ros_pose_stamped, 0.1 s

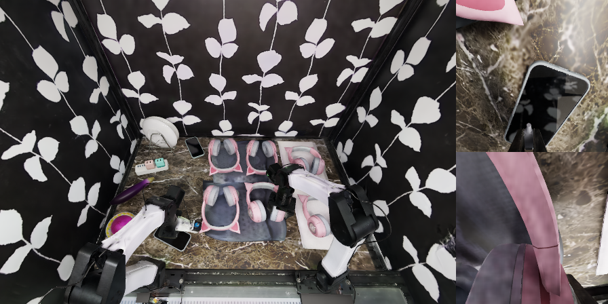R 245 -173 61, -19 0 -98, -33 -94 7, 58. L 175 264 56, 5 3 -100, -100 8 -5, 10. Camera -109 58 897, 64 -1 -77, 0 -100 2
right_pose: {position: {x: 0.2447, y: -0.1729, z: 0.0611}, orientation: {x: 0.981, y: -0.169, z: -0.093, w: 0.018}}
right_gripper: {position: 0.0575}
left_pose: {position: {x: 0.1745, y: 0.2643, z: 0.0556}, orientation: {x: -0.677, y: 0.736, z: -0.006, w: 0.030}}
left_gripper: {position: 0.0103}

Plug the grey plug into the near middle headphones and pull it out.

right_pose: {position: {x: 0.2449, y: -0.1728, z: 0.0613}, orientation: {x: 0.981, y: -0.169, z: -0.093, w: 0.017}}
right_gripper: {position: 0.0167}
left_pose: {position: {x: 0.1628, y: 0.2596, z: 0.0415}, orientation: {x: -0.671, y: 0.742, z: 0.001, w: 0.002}}
left_gripper: {position: 0.0000}
